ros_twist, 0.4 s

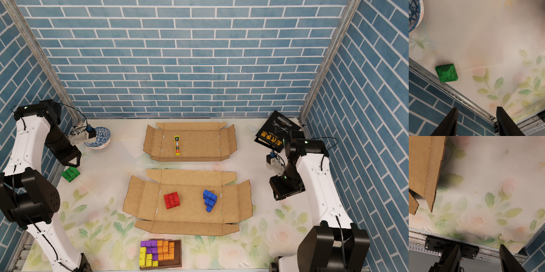R 230 -326 169, -2 0 -100, 34 -94 -1, 44. L 366 400 177, 3 0 -100, -71 -70 -2, 46. Camera -119 -62 895, 64 -1 -77, -1 -100 0

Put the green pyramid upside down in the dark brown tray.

right_twist: {linear: {x: 0.000, y: 0.000, z: 0.000}, angular: {x: 0.00, y: 0.00, z: 0.00}}
right_gripper: {position: 0.043}
left_twist: {linear: {x: 0.109, y: 0.146, z: -0.052}, angular: {x: 0.06, y: -0.14, z: 0.33}}
left_gripper: {position: 0.052}
